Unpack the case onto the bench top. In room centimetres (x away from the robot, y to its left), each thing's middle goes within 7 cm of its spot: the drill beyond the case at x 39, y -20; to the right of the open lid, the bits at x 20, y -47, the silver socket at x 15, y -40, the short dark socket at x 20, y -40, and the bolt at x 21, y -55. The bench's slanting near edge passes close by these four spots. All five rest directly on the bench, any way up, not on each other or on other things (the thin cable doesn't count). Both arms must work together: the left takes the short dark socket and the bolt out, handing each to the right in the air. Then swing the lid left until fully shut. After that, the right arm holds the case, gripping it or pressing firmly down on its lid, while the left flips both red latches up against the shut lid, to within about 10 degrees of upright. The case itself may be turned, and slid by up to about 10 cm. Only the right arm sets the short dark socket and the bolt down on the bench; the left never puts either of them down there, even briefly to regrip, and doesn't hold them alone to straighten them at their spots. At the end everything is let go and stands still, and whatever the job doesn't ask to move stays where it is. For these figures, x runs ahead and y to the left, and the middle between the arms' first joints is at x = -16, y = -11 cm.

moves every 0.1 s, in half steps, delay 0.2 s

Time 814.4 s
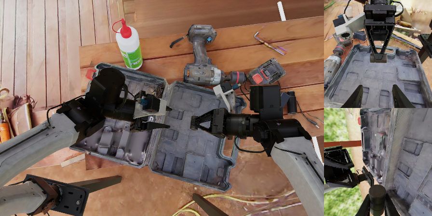C575 R523655281415551511552586499022 L505652282592539491491499400030

R565526491522460463490 L462516519463462516500
R565528487521458461490 L463522523460458520500
R565524487521458461490 L461526528461454521500
R568522488522458459490 L459528530461452521500
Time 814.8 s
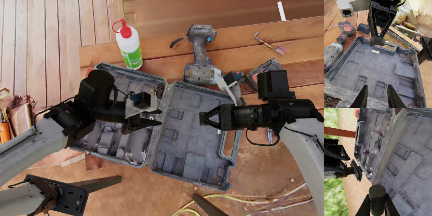C575 R530656284422562505562576521022 L499652284591542499505486401030

R568522488522458459490 L458530531461452521500
R568522490520458460490 L457530529461450521500
R571522491520458460490 L457530529461450521500
R572522495520458460490 L457528529461450521500
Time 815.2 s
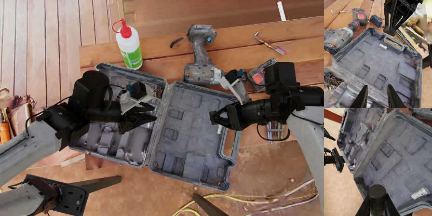C575 R539658285433574502568560543022 L495654287586550510527473408030

R572522495518460460490 L456526532460450520500
R572520495518460460490 L456522533462450519500
R573520497518460460490 L459514535464450518500
R573518497520458458490 L461508536466450520500
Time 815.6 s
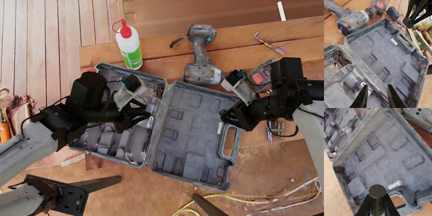C575 R547661287447585502567541562022 L489659290578561517548461422030

R574518501520458458490 L459508535468450519500
R575514503522460459490 L456512533466450520500
R576512507522460459490 L454518532465450520500
R576512507524460458490 L456520532463450521500
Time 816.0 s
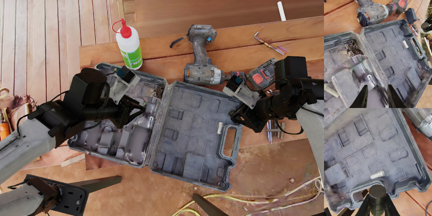C575 R556664288462592503559521578022 L485659294569569524566455440030

R572510501524460458490 L455526530463450521500
R570506502527460460490 L454530526461450521500
R567500505529460459490 L455530523461450523500
R566500508529460459490 L457526523463450523500
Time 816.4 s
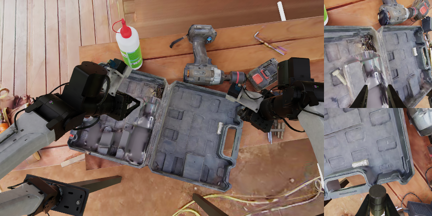C575 R564668289477597509545503589022 L480661298558577526580453462030

R566510508523464461490 L458524520463450523500
R566518510518466465490 L456526519463450523500
R558538508504476473490 L447536524467458521500
R544548506492484484490 L442546523470466518500
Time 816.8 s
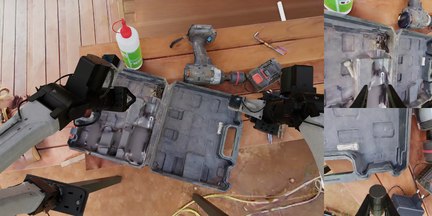C575 R571672290489598517527486595022 L476663301547585524588455487030

R532556500484492490490 L442548521476472516500
R523558494479496494490 L451542518480478515500
R522542495484498495490 L463530516485484511500
R521524499487498494490 L471522516489488510500
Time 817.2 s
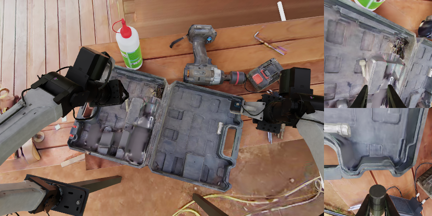C575 R575681291492599512521490597022 L470669304539590520591460504030

R520516498490500495490 L478516511492490509500
R518516496490500495490 L484510508492494507500
R516518492488500496490 L487508504494494506500
R516518492488500496490 L487508504494494506500
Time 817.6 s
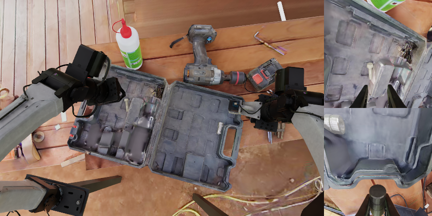C575 R575684292492599510520492598022 L468671306537591519592461507030

R516518492488500496490 L487508504494494508500
R516518491488500496490 L487508504494494506500
R516512491490500495490 L488508502494496506500
R516506491492500494490 L492506501495496504500
